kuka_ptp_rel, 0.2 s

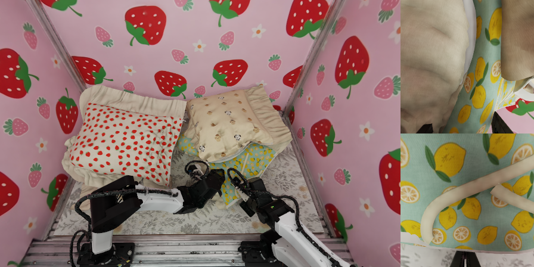R joints 25 43 19 -35 10 -21, 192 -251 56, 54 5 -84, 58 -75 33, 4. L joints -67 113 61 20 -30 -97, 271 -130 101, 75 -48 -45, 28 -39 88, 56. Camera -123 -48 876, 63 0 -78, -1 -100 0

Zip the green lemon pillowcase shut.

R: PTP_REL {A1 -8.84, A2 2.79, A3 2.45, A4 1.04, A5 -5.06, A6 -7.78}
R: GRIP(0.0)
L: PTP_REL {A1 -0.14, A2 0.14, A3 0.20, A4 -0.06, A5 -0.45, A6 0.16}
L: GRIP(51.6)
